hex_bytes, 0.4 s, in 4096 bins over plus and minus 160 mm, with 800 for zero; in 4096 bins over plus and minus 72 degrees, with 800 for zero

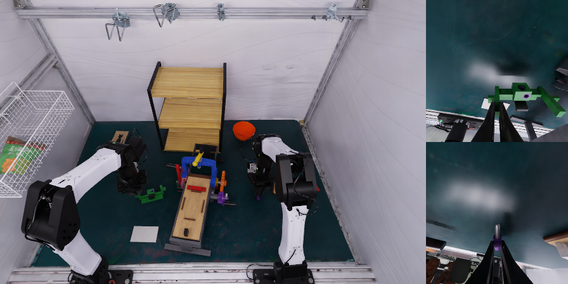R 189 842 448, -8 93 -37, 97 16 19, 12. L -290 778 421, 0 100 -2, 96 1 28, 8. Camera 873, 0 75 66, 100 0 0

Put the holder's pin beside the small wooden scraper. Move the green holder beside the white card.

8248128547FF7F77F8FFF66283A8B47DA8044D7FFF
